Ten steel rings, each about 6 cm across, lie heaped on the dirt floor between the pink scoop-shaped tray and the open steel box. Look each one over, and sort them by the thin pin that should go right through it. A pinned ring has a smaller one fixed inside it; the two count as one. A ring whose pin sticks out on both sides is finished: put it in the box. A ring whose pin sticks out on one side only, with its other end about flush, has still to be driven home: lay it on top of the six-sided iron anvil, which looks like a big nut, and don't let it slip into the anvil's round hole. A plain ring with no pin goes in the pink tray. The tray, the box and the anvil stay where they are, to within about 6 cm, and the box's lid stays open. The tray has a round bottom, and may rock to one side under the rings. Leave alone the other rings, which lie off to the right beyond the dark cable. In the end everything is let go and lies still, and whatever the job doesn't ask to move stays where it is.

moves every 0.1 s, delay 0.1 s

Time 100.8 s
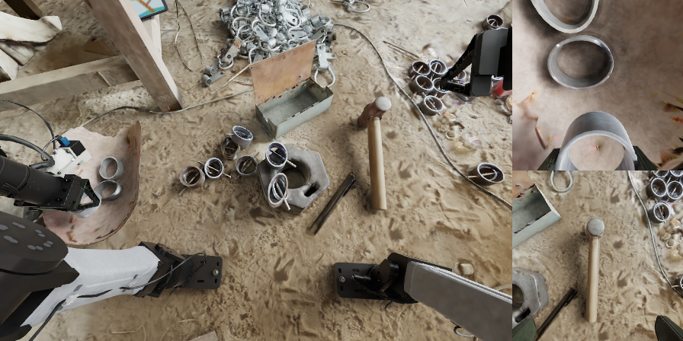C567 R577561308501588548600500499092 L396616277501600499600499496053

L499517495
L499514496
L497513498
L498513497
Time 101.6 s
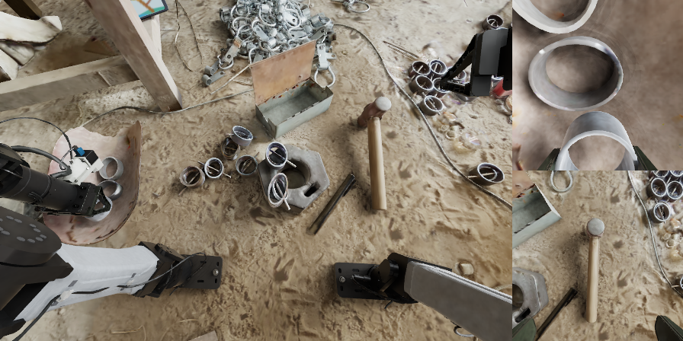C567 R577561308501588548600500499092 L396626276502600499600498495053

L499510497
L499508499
L499504500
L499502500
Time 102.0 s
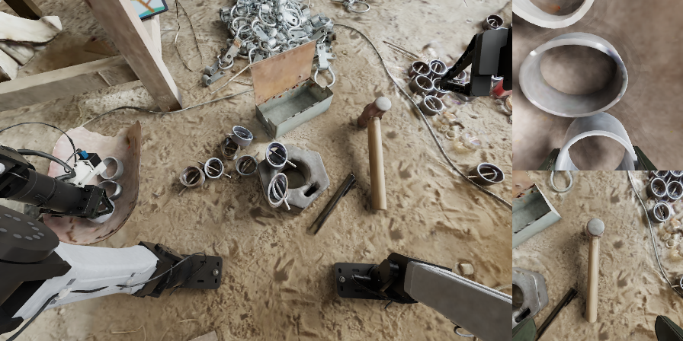C567 R577561308501588548600500499092 L396628275502600498600498496053

L499501500
L499501500
L499502500
L499501500
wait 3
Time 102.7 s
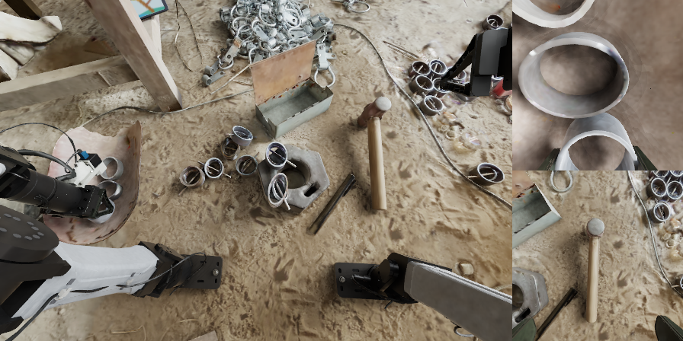C567 R577561308501588548600500499092 L395628275501600498600499496053

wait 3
L500501500500499500516
L500500500501499500516
L500500500500499500514
hold
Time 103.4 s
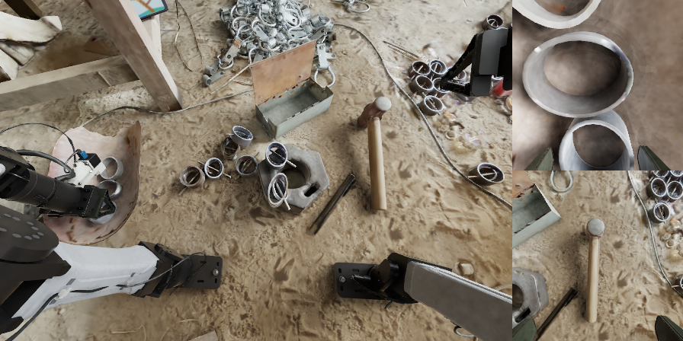C567 R577561308501588548600500499092 L395628275501600499600499496067

hold
hold
L501488500
L502475500
L503459504501504501500
